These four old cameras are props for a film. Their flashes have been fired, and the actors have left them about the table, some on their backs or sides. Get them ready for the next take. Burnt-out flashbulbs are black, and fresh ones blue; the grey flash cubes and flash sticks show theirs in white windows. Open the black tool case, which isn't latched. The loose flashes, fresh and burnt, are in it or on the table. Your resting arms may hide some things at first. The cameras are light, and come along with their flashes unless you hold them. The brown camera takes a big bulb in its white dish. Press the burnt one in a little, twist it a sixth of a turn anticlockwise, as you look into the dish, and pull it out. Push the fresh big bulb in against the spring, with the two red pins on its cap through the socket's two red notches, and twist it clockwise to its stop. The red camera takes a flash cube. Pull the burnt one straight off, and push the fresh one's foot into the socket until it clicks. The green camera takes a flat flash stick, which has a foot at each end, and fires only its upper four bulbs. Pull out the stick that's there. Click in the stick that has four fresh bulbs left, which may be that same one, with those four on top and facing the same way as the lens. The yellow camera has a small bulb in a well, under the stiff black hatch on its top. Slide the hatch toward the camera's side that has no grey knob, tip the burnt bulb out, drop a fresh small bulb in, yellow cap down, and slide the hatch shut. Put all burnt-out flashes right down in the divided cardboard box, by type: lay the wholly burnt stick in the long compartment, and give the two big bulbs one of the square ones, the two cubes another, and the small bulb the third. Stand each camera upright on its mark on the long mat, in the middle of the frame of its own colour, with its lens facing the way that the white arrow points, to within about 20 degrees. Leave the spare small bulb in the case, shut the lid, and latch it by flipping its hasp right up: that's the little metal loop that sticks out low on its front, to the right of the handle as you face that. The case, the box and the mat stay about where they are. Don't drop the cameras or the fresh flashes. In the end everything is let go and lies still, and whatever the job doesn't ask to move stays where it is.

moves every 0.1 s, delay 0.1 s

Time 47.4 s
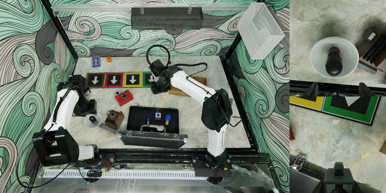C558 R517693381480595525596513526032 L421690341500600499599500511053

R552495557502524512490
R548514553500522511490
R545526551499521510490
R535527541499517508490
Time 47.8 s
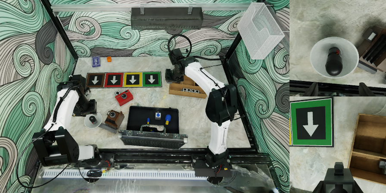C558 R540693400480593531597522496032 L421690341500600499599500511053

R528522533500513507490
R513508521503507506490
R502497513504504505490
R495491508504501505490
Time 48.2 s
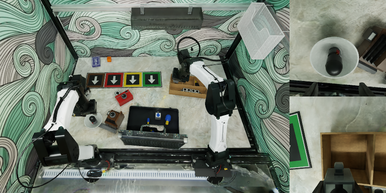C558 R551703408482593531595524482032 L421690341500600499599500511053

R495492505503501504490
R496493504503501504490
R495493504503500503490
R497494503502500503490
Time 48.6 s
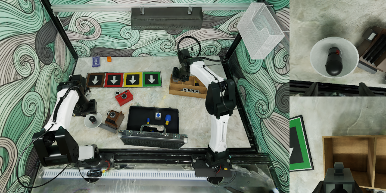C558 R550702409480593532595526482032 L421690341500600499599500511053

R498494501
R499495500
R500495500
R500495500
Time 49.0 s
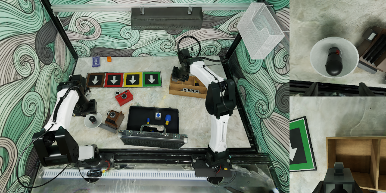C558 R549702409478592533594528482032 L421690341500600499599500511053

R501496500
R501496500
R501496500
R501496500
R501496500
R501496500
R501498500
hold
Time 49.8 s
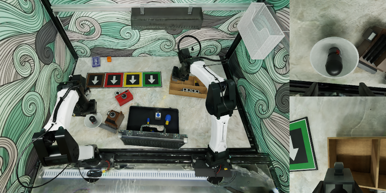C558 R549701409478592533594529482032 L421690341500600499599500511053

hold
hold
R500509504501500500490
R500516508502499500490
R500524505
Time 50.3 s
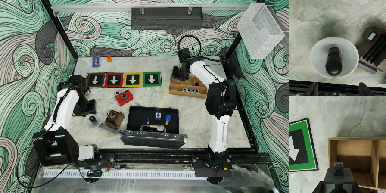C558 R549701410478591535594529483032 L421690341500600499599500511053

R501531500499499499490
R500531495497499499490
R498525494497499499490
R498520496
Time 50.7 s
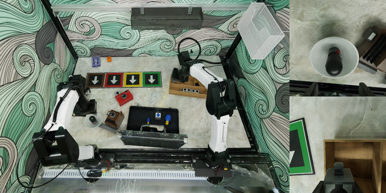C558 R550706410478591535594530483032 L421690341500600499599500511053

R497517497
R497514498
R497514497
R498515497
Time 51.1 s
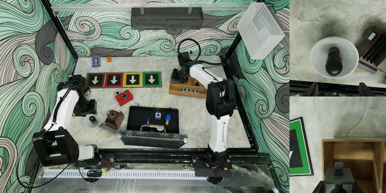C558 R550707410478591536594530483032 L421690341500600499599500511053

R498515496497499499490
R499514497497499499490
R499513497497499499490
R499512498
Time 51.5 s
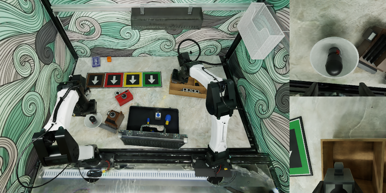C558 R550707410478591536594530483032 L421690341500600499599500511053

R499509498
R499505498
hold
hold
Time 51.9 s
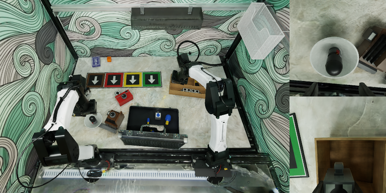C558 R550710409478592533594529482032 L421690341500600499599500511053

hold
R499499500500500500514 L498505502501500500500
R499499500500500500510 L496511505502500500500
R500500499500500500508 L494519503
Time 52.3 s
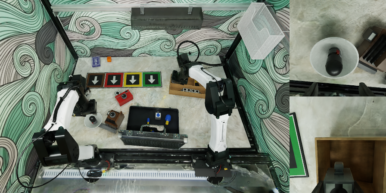C558 R550710409478592533594529482038 L420690341500600500599500511053

R500500498 L493524501
R502497496499500500500 L495524500
R503494493 L497522501501501500500
R506489487496500499500 L498518502
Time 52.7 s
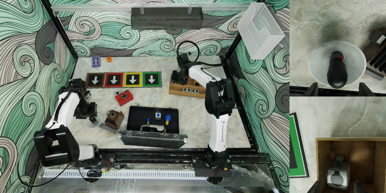C558 R550710409478592534594529483042 L419697340500600499599500512053

R508483480494500499500 L498515502
R507465479495499500500 L498512501500500500500
R506447481497497501500 L498510500
R498442484499490503500 L498507500
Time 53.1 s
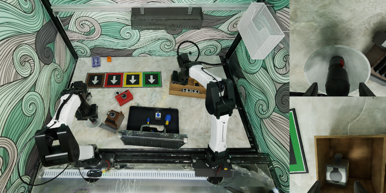C558 R550708407478593530595528483042 L419701340500600500599500512053

R490443487501482505500 L498507499
R480458484502471508500 L499505499
R474471480501463510500 L499505499
R468479478502457513500 L499505498
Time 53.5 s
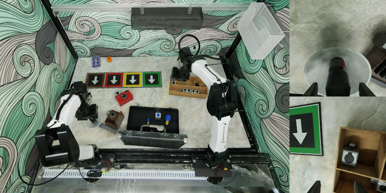C558 R546698405471592527595531497042 L419701341500600501599500512053

R464481479504454516500 L499505498
R462486480506453518500 L499504498
R461494478506452520500 L499503499
R461496478508453522500
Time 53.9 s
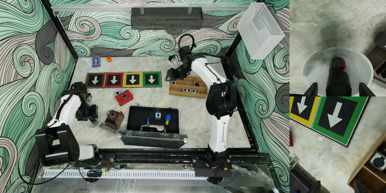C558 R536694402451586514583541537042 L419702340500600500599500512053

R460492478511455525500
R458489478514457528500
R456486478516459531500
R457487479516463531500
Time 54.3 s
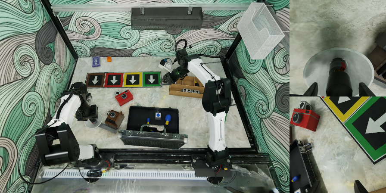C558 R522696399431572494545550574042 L419703340500600499599500512053

R460489480516467531500
R468491482512474527500
R474491484510480523500
R483489489506488517500
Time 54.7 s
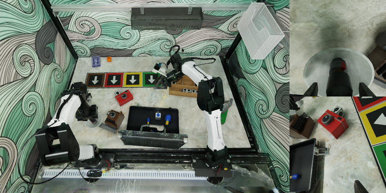C558 R509697394420556479507544590042 L419703340500600499599500512053

R491487493503493512500
R495488496500497508500
R498491497498498505500
R499492497497499504500
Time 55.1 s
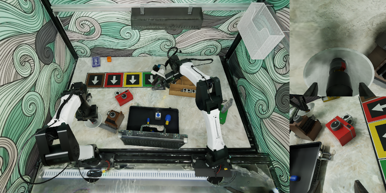C558 R506696393417550476496538592042 L419703340500600499599500512053

R499493497497500504500
R500494497496500503500
R500496498497500501500
R501498499
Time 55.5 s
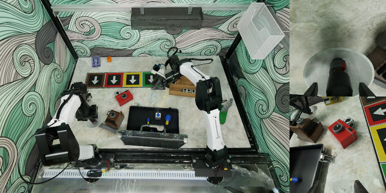C558 R505695393415547475494539592042 L419703340500600499599500512053

hold
hold
hold
hold
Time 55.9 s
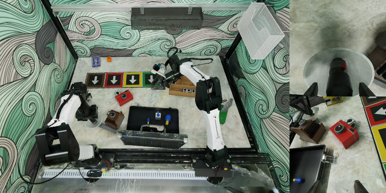C558 R505694392415546474494540591042 L419703340500600499599500512053

hold
hold
L500500500500500500463
L500500500500500500463
L500500500500500500480
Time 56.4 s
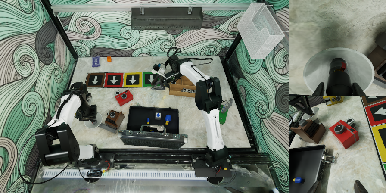C558 R505694392415546474494540591042 L419703340500600499599500512035

L500500500500500500484
L500500500500500500484
L500500500500500500484
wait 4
L500502500
L500505500
L500507500
L500509500
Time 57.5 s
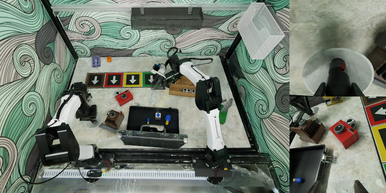C558 R505694392415546474494540591042 L419703340500600500599500512032

L500507500499492500490
L500507499499484500490
L500507499499477500490
L500507499499473500490
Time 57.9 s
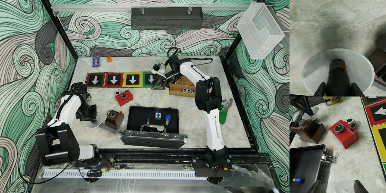C558 R505694392415547474494540591042 L419703340500600500598500518032

L501507499499471500490
L501507499499470500490
L500507499499469500490
L500507499499469500490
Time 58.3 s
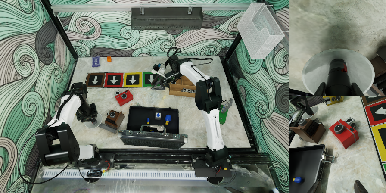C558 R505694392416547474494540591042 L419703340500600499591500542032

L501507499499469500490
L501507499499469500490
L501507499499469500490
L501507499499469500490
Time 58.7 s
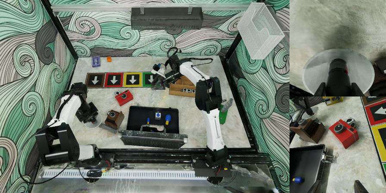C558 R505694392416547474494540591042 L419703339500600499578501563032

L500507499499470500490
L500507499499471500490
L501507499500474500490
L501507499500476500490
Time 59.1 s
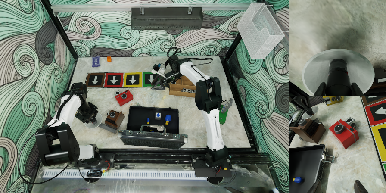C558 R505694392416547474494540591042 L419703338501600499555501583032

L501507499500482500490
L501507499499487500490
L501507499499492500490
L501507499499495500490
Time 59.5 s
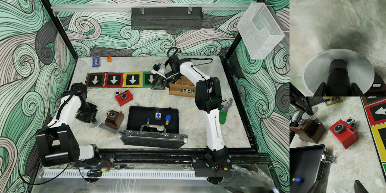C558 R505694392416547474494540591042 L419703338501600499542501591032

L501507499499497500490
L501507499
L501507499
L501507499
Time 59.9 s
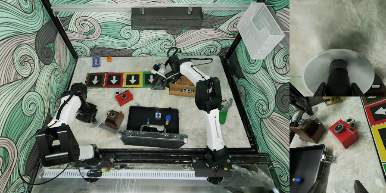C558 R505694392416547474494540591042 L419703338501600499540501592032

L501507499
L501507499
L501504499
L501500499499500500490
L501498499499501500490
L500495500499502500490
L500493500500503500490
L500491500500504500490
L500490500500502500490
L500488500500499500490
L500486501500500500490
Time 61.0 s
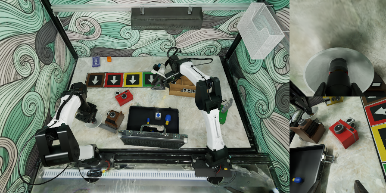C558 R505694392416547474494540591042 L419703338501600499542501591032

L500484501
L500483501
L501482500
L501481500
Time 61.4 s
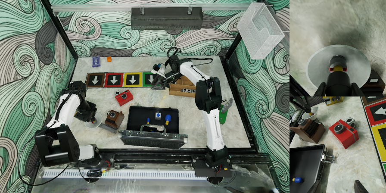C558 R505694392416547474494540591042 L419700338501600498542501591032

L501480500
L501483500
L501487499
L501491499
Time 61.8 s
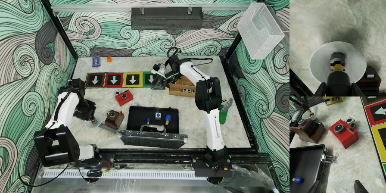C558 R505694392416547474494540591042 L419696338501600498541501591032

L501492499
L501492501
L501492501
L501493501
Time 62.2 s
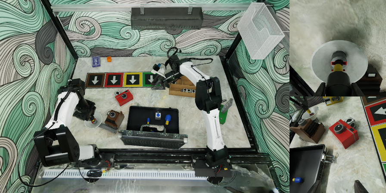C558 R505694392416547474494540591042 L419696338501600497542502591032

L501495501
L500497500
hold
hold
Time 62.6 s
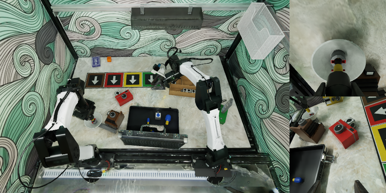C558 R505694392416547474494540591042 L419694338501600498541501591032

hold
R491490490504499504500 L517487502500506491490
R483481481509497507500 L533475504500513482490
R474465461513494511500 L548463512507522477490
R465441448519491515500 L558461516512529475490
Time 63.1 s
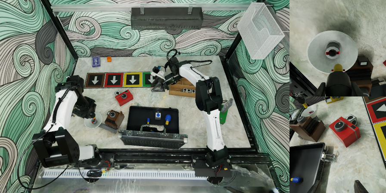C558 R504697389416547473493539592042 L423689340508600502546495588032

R454438439521487517500 L565471513515534474490
R448447437519485518500 L568480512518537474490
R443472442513484514500 L564491506520534476490
R443492446507485510500 L559498504522531477490
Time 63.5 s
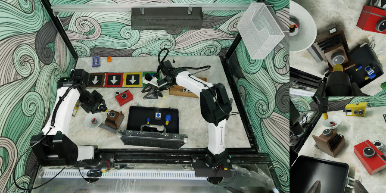C558 R492684372415543470478523595042 L439680344530595507566474571032

R452498456503488507500 L546504497519524480490
R460501464501490504500 L536505495516519483490
R477501480500495503500 L523503500512512488490
R489502492 L515501504509508492490
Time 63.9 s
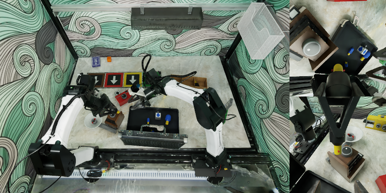C558 R472683353418539457460515590042 L454681341551585512574450546032

R497498500 L510500507506505495490
R500498501 L507501506504503497490
L506502504503503497490
L506503504503502497490
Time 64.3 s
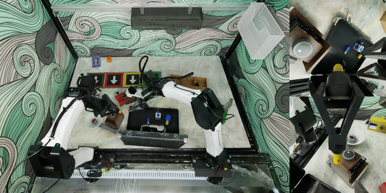C558 R470683352418538457459515590042 L456681342554583514573446541032

L505503503502502498490
R502499499 L503502502
R501497499 L502500502
R501497500
